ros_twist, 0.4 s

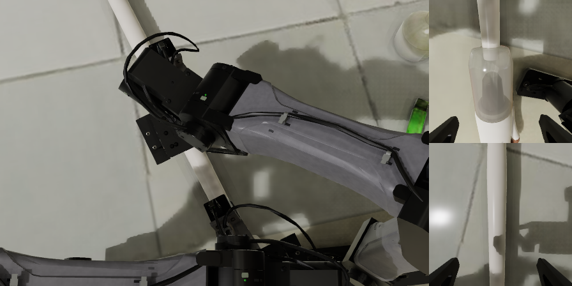R 230 33 112, 32 12 -94, 35 -94 0, 92. L -8 -47 119, 7 -19 -98, 34 -92 20, 92. Camera -31 19 850, 29 -3 -96, -10 -100 0

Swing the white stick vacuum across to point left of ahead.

right_twist: {linear: {x: 0.015, y: 0.011, z: -0.093}, angular: {x: -0.01, y: 0.01, z: 0.00}}
right_gripper: {position: 0.092}
left_twist: {linear: {x: 0.033, y: -0.001, z: -0.095}, angular: {x: 0.01, y: 0.00, z: 0.01}}
left_gripper: {position: 0.092}
